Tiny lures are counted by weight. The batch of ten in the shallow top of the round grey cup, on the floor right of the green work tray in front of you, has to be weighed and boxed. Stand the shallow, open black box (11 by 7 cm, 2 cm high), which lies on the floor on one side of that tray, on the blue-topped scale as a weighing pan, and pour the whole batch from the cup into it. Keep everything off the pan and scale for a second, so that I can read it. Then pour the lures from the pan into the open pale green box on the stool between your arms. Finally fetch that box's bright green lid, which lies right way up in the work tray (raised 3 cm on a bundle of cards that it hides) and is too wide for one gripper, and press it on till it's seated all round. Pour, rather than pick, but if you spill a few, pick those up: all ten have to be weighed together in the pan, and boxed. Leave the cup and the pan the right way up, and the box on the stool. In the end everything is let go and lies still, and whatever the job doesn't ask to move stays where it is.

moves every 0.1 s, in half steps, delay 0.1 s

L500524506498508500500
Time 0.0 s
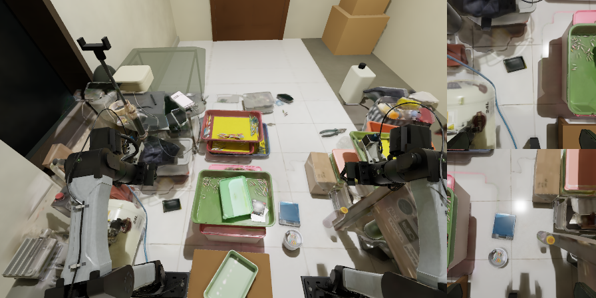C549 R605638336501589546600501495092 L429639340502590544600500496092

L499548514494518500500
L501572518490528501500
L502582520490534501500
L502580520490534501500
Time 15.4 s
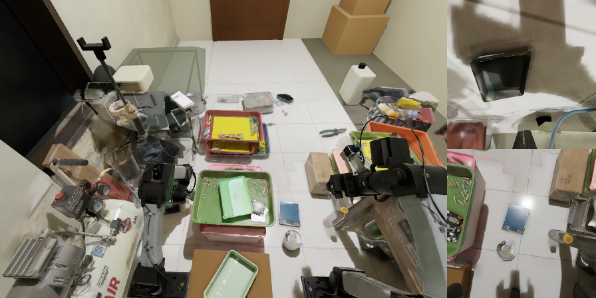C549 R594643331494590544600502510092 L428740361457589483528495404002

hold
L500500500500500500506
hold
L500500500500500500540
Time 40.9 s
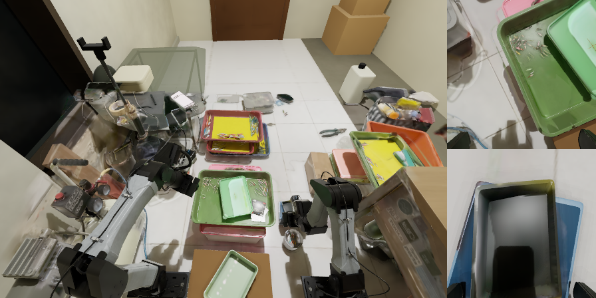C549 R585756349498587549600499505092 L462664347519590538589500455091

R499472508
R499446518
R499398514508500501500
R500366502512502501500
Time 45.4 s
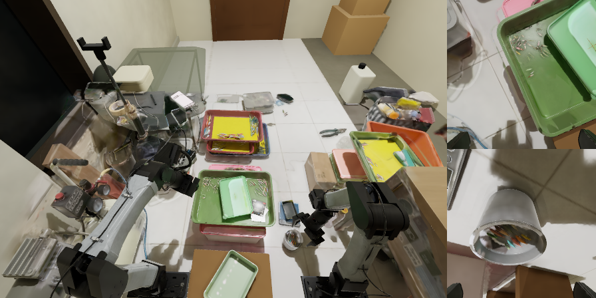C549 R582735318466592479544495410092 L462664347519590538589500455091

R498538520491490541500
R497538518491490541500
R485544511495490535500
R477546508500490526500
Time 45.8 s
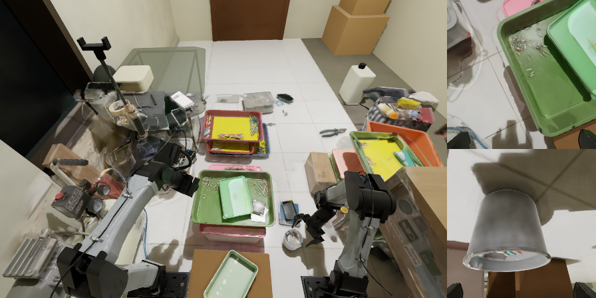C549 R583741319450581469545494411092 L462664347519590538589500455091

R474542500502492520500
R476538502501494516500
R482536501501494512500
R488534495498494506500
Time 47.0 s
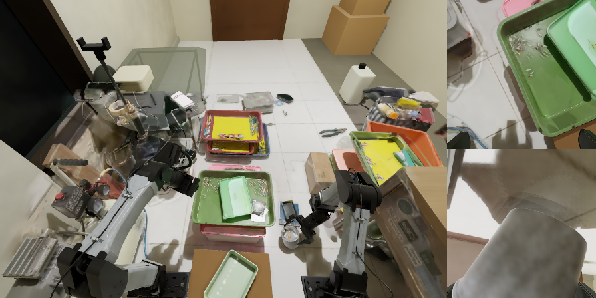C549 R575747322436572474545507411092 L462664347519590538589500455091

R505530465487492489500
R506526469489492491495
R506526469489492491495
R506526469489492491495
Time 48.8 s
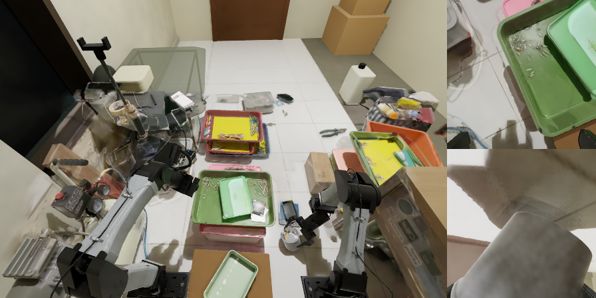C549 R575747320436572471545504411092 L462664347519590538589500455091

R508486499502496496500
R508490499504496496500
R508492499504496498500
R508494499504496498500
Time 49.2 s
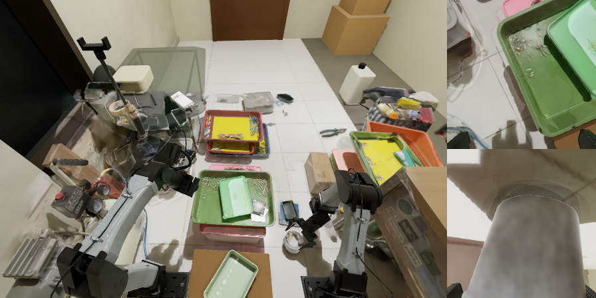C549 R576747317439573468547500411092 L462664347519590538589500455091

R510496501
R510498499504496500500
R510498501
R510500499504496500500
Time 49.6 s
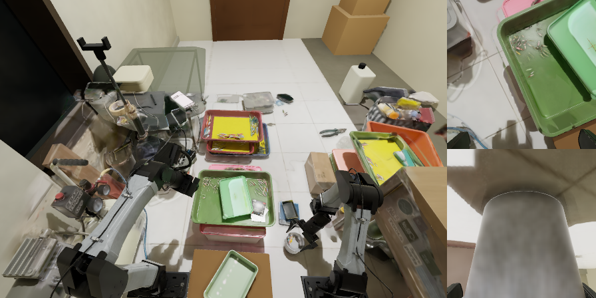C549 R577747315440573467547498412092 L462664347519590538589500455091

R508502495
R508504493
R506502498
R504502504504496502500
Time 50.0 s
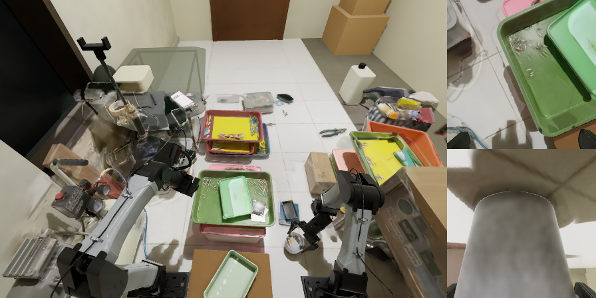C549 R578747314441573466547496412092 L462664347519590538589500455091

R502502506506496502500
R503502508506496502500
R503502508506496502500
R503502508506496502500
R503502508504496502500
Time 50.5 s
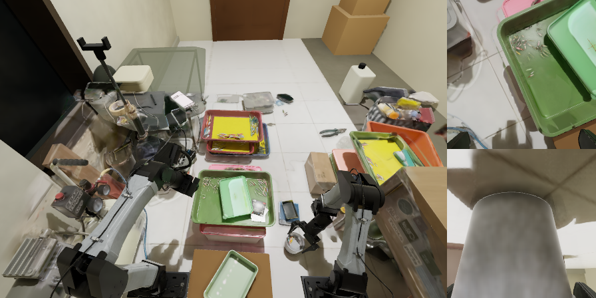C549 R578747313441573465548497412092 L462664347519590538589500455091

R503502508
R503502508
R502502506
hold
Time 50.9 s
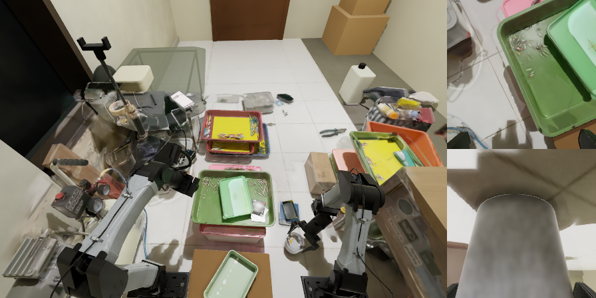C549 R578747314441573466549499413092 L462664347519590538589500455091

hold
hold
hold
R498500496
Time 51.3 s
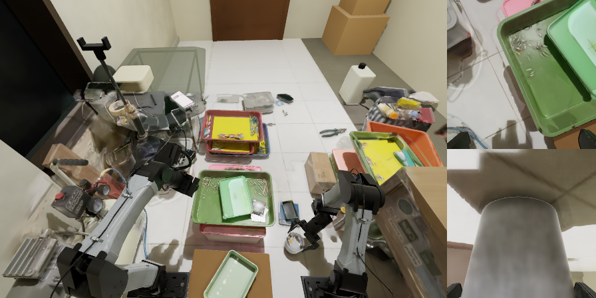C549 R579747315441574466549499413092 L462664347519590538589500455091

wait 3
R498506498
R496512496
R496514498
R496516500
R494516502
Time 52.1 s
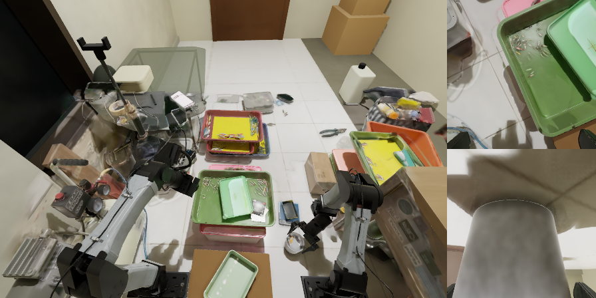C549 R578749313441573465549498413092 L462664347519590538589500455091

R494516502
R494510502
R496506504
R496502506
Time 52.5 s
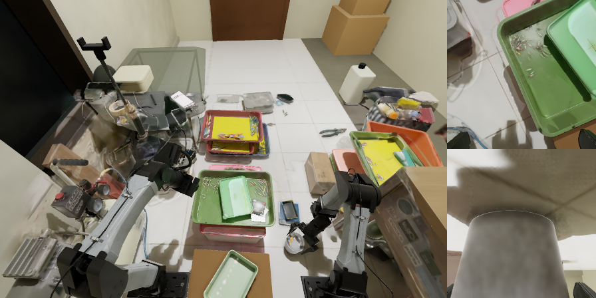C549 R578751313441573465549498413092 L462664347519590538589500455091

R496502506
R496502506502502500495
R496502506502502500495
R496502504502502500492
R496500502500502500492
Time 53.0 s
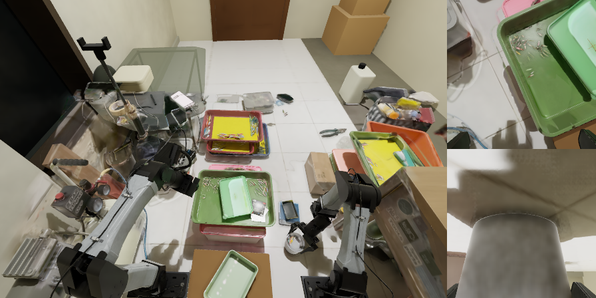C549 R578751314441573466549499413086 L462664347519590538589500455091

R496498500500500500492
R496498498500500500492
R498498498500500500495
R498498498500500500495
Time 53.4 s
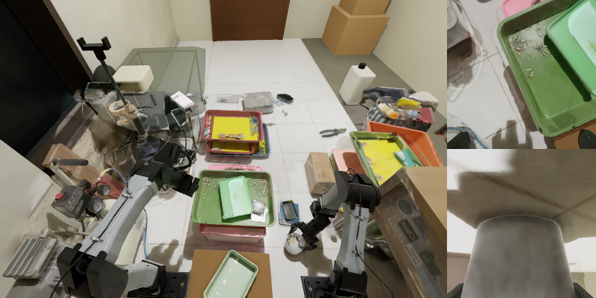C549 R578751314441574466549499413081 L462664347519590538589500455091

R498498498500500500506
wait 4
R500472498
R500448500
R505416518506496494500
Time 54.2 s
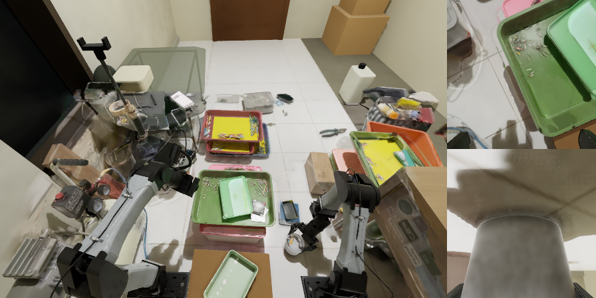C549 R577750312441573465548497413081 L462664347519590538589500455091

R513402541513494487500
R521430561520488476500
R526464572524484468500
R530488580523480464500
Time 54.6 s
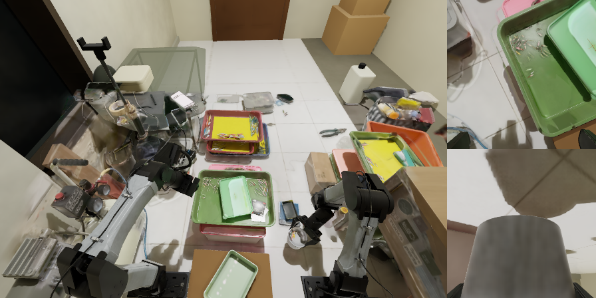C549 R578737317447578467552499415081 L462664347519590538589500455091

R533488584525480462500
R535482588527480462500
R535478592529478462500
R535474594531478461500
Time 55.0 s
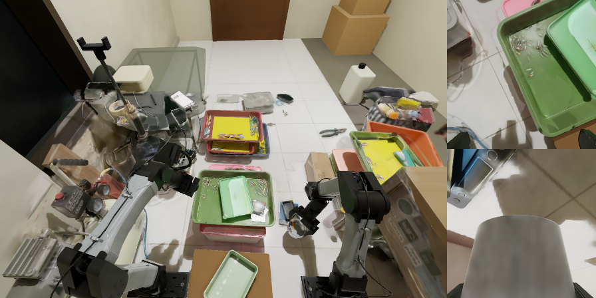C549 R580737328464589471561499421081 L462664347519590538589500455091

R535470594533476463500
R533466596535476463500
R534464602537474465500
R534466604539472465500
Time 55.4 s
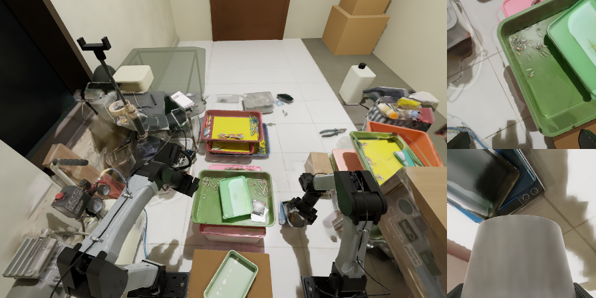C549 R582735339481596479570498428081 L462664347519590538589500455091

R534466602540470467500
R534472600540470467500
R534476600542470469500
R531482594540472469500
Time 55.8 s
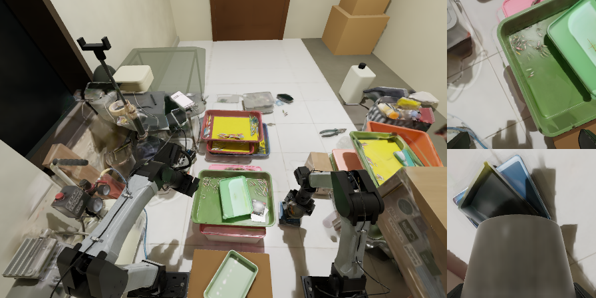C549 R585734351496600495578500438081 L462664347519590538589500455091

R530486580534474471500
R529492564526478474500
R525494540515484481500
R524500528511486483500
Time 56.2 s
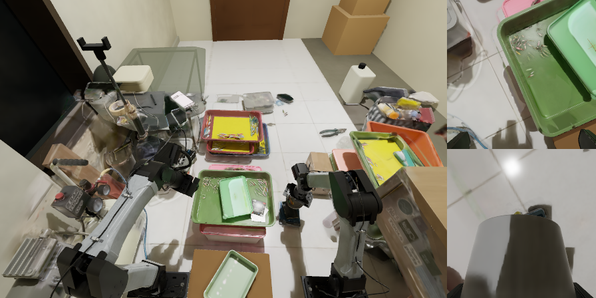C549 R587734362505599514585503447081 L462664347519590538589500455091

R522506526511488485500
R520510525509488485500
R521516512505490484500
R521520510505490484500
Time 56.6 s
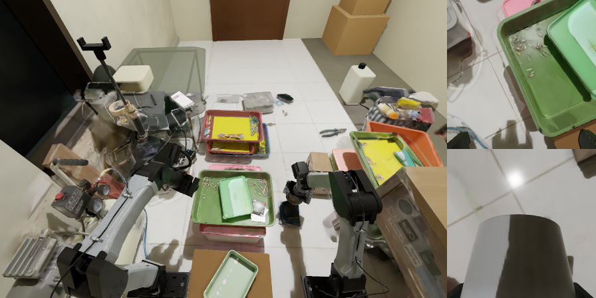C549 R588733368508597522587504451081 L462664347519590538589500455091

R519518511505490486500
R519518509503490486500
R518514505501492486500
R518512501499494488500
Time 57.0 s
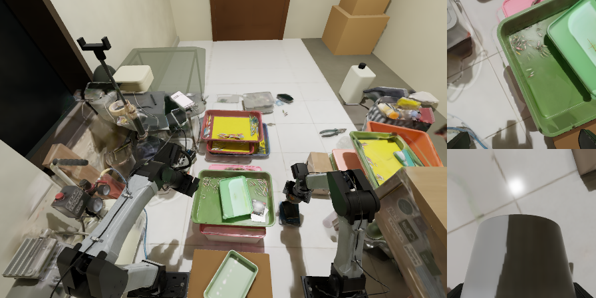C549 R588735370510596526589504454081 L462664347519590538589500455091

R516510499499496490500
R516508499499496490500
R516508499497498490500
R516508499497498490500
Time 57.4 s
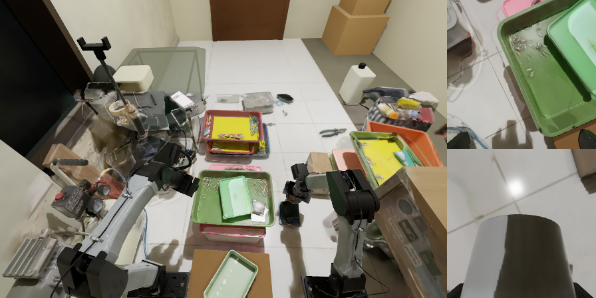C549 R589735370510596527589503455081 L462664347519590538589500455091

R512506501499498492500
R508500503
R506498504
R502498504
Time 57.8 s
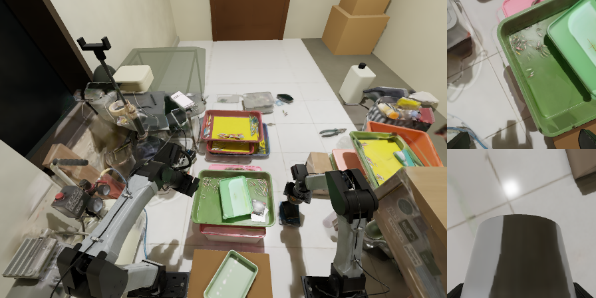C549 R590736369514596526590499456081 L462664347519590538589500455091

hold
hold
hold
R498500500506500498500
R498502498514500495500
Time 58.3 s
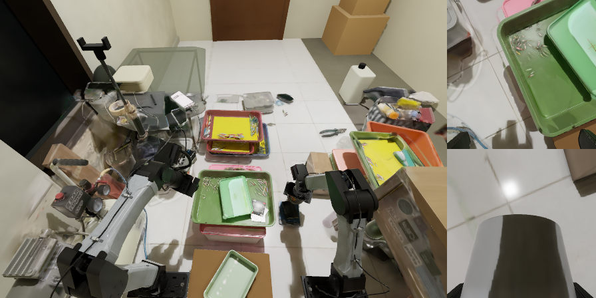C549 R590736370514595527590499456081 L462664347519590538589500455091

R499506488519500490500
R496506478523502486500
R496500480527502484500
R499494484531504482500
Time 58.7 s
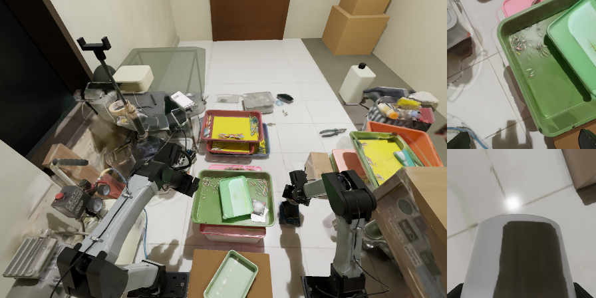C549 R589739370518590540591501458081 L462664347519590538589500455091

R503492486531506482500
R505494484531506482500
R506502479529506482500
R508514473527508480500
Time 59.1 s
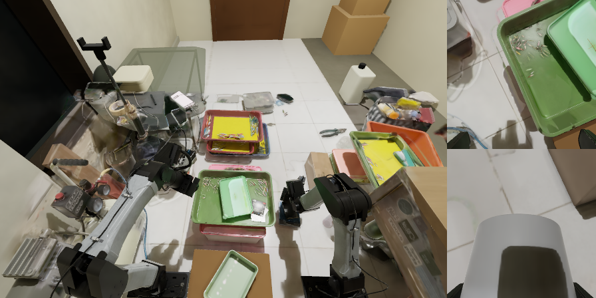C549 R588737370524577559591503459081 L462664347519590538589500455091

R509520465523508480500
R507516465522506478500
R508508467524506478500
R508506467524506478500
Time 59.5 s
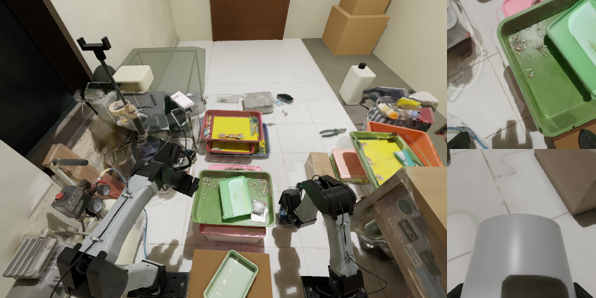C549 R587739368531562572591504458081 L462664347519590538589500455091

R512506471513506481500
R512506471511506481500
R508498477521504482500
R504504478513502485500
